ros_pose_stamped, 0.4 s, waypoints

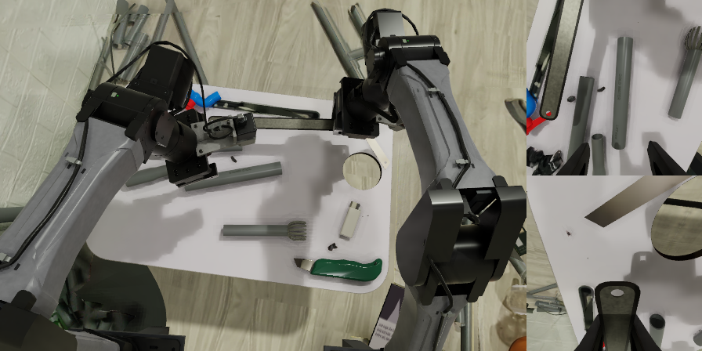R 441 -133 67, 0 24 -97, -100 -5 -1, 24. L 340 98 126, 8 -31 -95, -95 -31 2, 56. Camera 153 -6 759, 25 1 -97, 7 -100 0
right_pose: {position: {x: 0.4412, y: -0.1327, z: 0.0671}, orientation: {x: -0.719, y: 0.685, z: 0.083, w: 0.087}}
right_gripper: {position: 0.0240}
left_pose: {position: {x: 0.3401, y: 0.0977, z: 0.1262}, orientation: {x: 0.798, y: -0.579, z: 0.127, w: 0.103}}
left_gripper: {position: 0.0556}

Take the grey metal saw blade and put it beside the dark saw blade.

right_pose: {position: {x: 0.4582, y: -0.1492, z: 0.0231}, orientation: {x: -0.678, y: 0.725, z: 0.087, w: 0.082}}
right_gripper: {position: 0.0000}
left_pose: {position: {x: 0.3345, y: 0.1018, z: 0.1383}, orientation: {x: 0.797, y: -0.579, z: 0.136, w: 0.106}}
left_gripper: {position: 0.0560}
